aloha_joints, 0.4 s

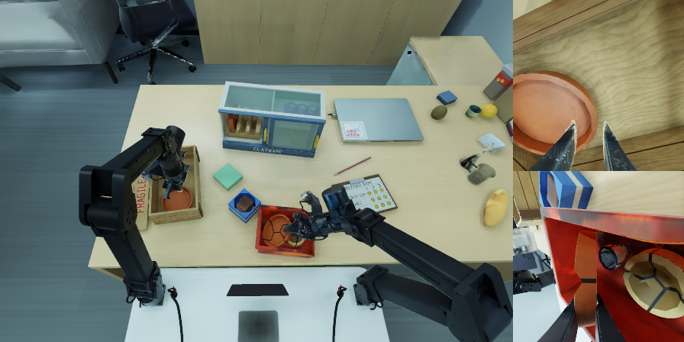R joints 31 62 28 -21 -38 50, 161 -83 82, 6 76 -65, -9 -65 -76, 15. L joints -7 104 74 -59 -2 -87, 331 266 42, -1 0 -100, 98 -17 -1, 25. Camera -113 30 866, 52 -2 -85, 0 -100 2
[-0.125, 1.811, 1.297, -1.023, -0.029, -1.515, 0.28, 0.533, 1.075, 0.492, -0.361, -0.661, 0.868, 0.17]

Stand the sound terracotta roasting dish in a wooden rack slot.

[-0.125, 1.833, 1.263, -0.961, -0.029, -1.514, 0.00, 0.539, 1.098, 0.463, -0.286, -0.641, 0.876, 0.35]
